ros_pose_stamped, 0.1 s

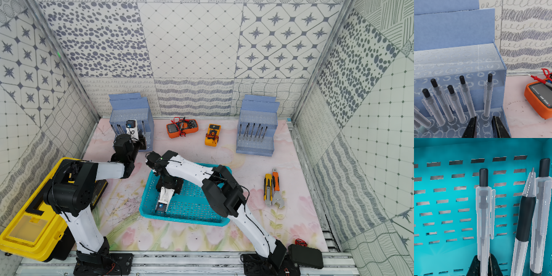R 265 90 20, -9 8 -99, 21 98 6, 8. L 523 257 141, 98 2 -22, 1 -100 -6, 17. Camera -115 -67 888, 63 0 -78, 0 -100 1
right_pose: {position: {x: 0.2648, y: 0.0904, z: 0.0199}, orientation: {x: -0.102, y: -0.993, z: -0.036, w: 0.051}}
right_gripper: {position: 0.0082}
left_pose: {position: {x: 0.5228, y: 0.2565, z: 0.1414}, orientation: {x: -0.780, y: 0.014, z: -0.625, w: 0.026}}
left_gripper: {position: 0.0174}

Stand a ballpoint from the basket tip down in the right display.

right_pose: {position: {x: 0.2648, y: 0.0911, z: 0.0567}, orientation: {x: -0.102, y: -0.993, z: -0.036, w: 0.051}}
right_gripper: {position: 0.0000}
left_pose: {position: {x: 0.5229, y: 0.2565, z: 0.1415}, orientation: {x: -0.780, y: 0.014, z: -0.625, w: 0.026}}
left_gripper: {position: 0.0170}
